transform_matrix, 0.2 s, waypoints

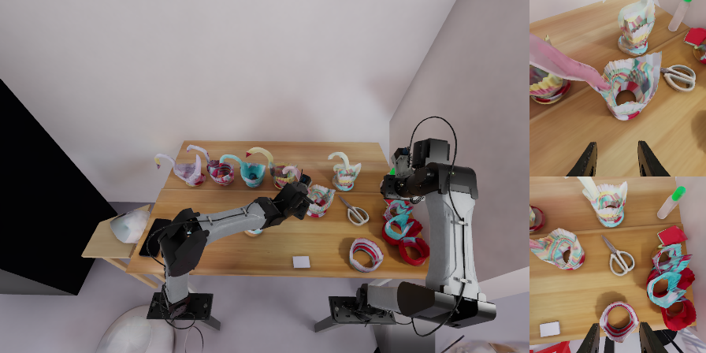R 281 -360 327, 49 -6 -87, -9 -100 2, 36. L 333 -113 180, 62 -50 -60, -59 -80 7, 37. Camera -120 24 881, 63 1 -78, 2 -100 1
right matrix: 0.865 -0.095 0.492 0.281 -0.072 -0.995 -0.065 -0.360 0.496 0.021 -0.868 0.327; gripper: 0.036
left matrix: 0.519 -0.591 0.618 0.333 -0.316 -0.804 -0.504 -0.113 0.794 0.066 -0.604 0.180; gripper: 0.037

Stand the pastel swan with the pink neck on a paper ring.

right matrix: 0.859 0.040 0.510 0.283 0.036 -0.999 0.018 -0.348 0.510 0.003 -0.860 0.332; gripper: 0.037
left matrix: 0.454 -0.628 0.631 0.353 -0.296 -0.775 -0.559 -0.183 0.840 0.067 -0.538 0.166
